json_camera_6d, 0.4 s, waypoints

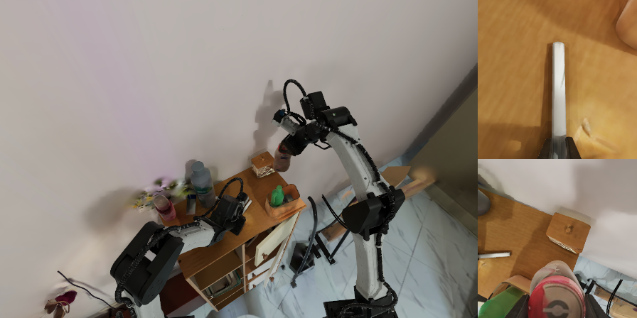R 164 -47 816, -42 25 87, 62 -63 47, 44. L -1 229 909, 37 6 93, 83 42 -36, 10. Camera 866, -3 -63 -78
{"right": {"position": [0.164, -0.047, 0.816], "rotation": [-0.663, -0.740, -0.112, 0.619, -0.626, 0.474], "gripper": 0.044}, "left": {"position": [-0.001, 0.229, 0.909], "rotation": [0.410, -0.906, -0.101, 0.834, 0.418, -0.361], "gripper": 0.010}}

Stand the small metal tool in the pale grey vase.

{"right": {"position": [0.187, 0.000, 0.771], "rotation": [-0.801, -0.537, -0.265, 0.302, -0.744, 0.597], "gripper": 0.000}, "left": {"position": [-0.019, 0.201, 0.850], "rotation": [0.684, -0.727, -0.057, 0.679, 0.663, -0.314], "gripper": 0.000}}
